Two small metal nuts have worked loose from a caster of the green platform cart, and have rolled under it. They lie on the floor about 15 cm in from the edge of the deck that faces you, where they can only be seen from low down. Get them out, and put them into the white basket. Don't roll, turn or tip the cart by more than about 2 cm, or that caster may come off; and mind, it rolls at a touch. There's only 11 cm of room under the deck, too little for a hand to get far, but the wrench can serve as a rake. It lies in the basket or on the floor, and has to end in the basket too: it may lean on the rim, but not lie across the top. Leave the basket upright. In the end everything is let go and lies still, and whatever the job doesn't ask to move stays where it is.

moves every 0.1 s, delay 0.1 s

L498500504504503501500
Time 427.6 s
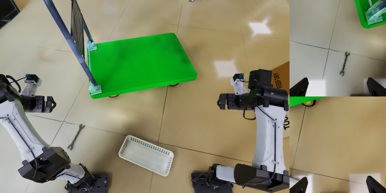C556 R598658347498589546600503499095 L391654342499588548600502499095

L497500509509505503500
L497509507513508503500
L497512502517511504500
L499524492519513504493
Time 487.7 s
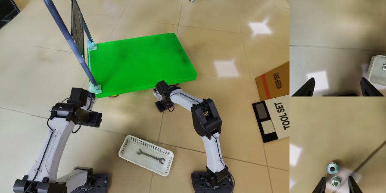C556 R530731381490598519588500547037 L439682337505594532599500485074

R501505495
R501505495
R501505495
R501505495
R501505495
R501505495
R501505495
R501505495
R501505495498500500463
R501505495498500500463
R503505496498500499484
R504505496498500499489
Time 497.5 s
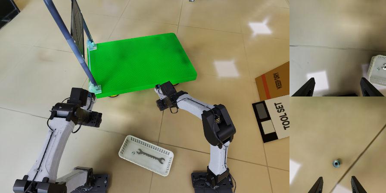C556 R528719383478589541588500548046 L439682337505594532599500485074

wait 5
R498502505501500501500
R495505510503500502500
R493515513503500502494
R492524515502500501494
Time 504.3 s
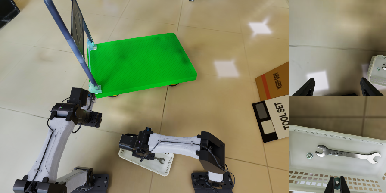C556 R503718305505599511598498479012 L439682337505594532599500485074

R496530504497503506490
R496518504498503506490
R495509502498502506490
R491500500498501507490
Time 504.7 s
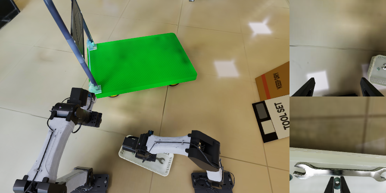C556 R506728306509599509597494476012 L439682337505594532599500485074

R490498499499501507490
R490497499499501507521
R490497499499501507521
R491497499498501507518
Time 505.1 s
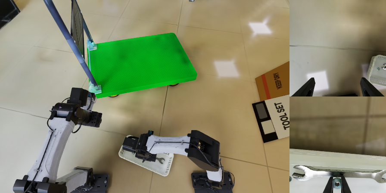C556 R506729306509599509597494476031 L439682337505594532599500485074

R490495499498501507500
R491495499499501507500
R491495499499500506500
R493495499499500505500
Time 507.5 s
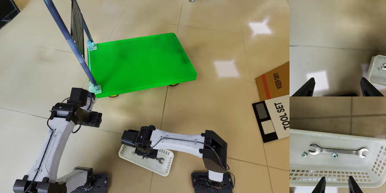C556 R505705305505600506597496475044 L439682337505594532599500485074

R499459501501500501513
R496471502501500502506
R499486501
R500494501
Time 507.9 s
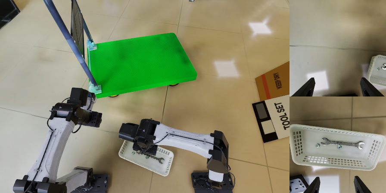C556 R504693305502600507597500475056 L439682337505594532599500485074

hold
R499499501
R498499501
R497499501
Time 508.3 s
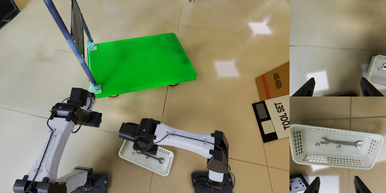C556 R504693305503600507597499475056 L439682337505594532599500485074

R497499502
R498499501
R499501501
R500502501
hold
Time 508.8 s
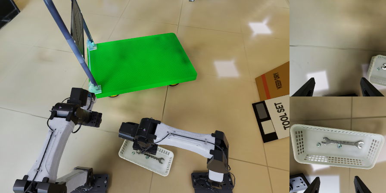C556 R504692305502600507597500475056 L439682337505594532599500485074

hold
hold
hold
hold
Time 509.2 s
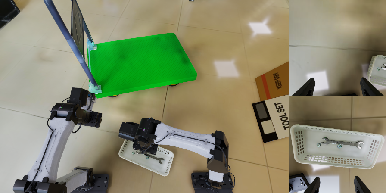C556 R504692306502600508597500475056 L439682337505594532599500485074

hold
hold
hold
hold
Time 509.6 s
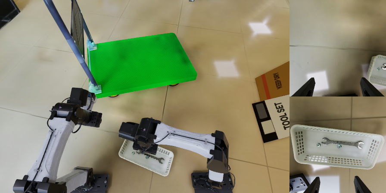C556 R504692306502600508597500475056 L439682337505594532599500485074

hold
hold
hold
hold
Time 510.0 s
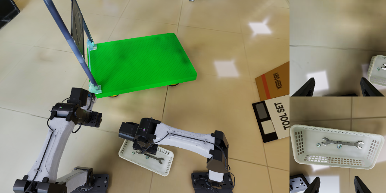C556 R504693306502600508597500475056 L439682337505594532599500485074

done
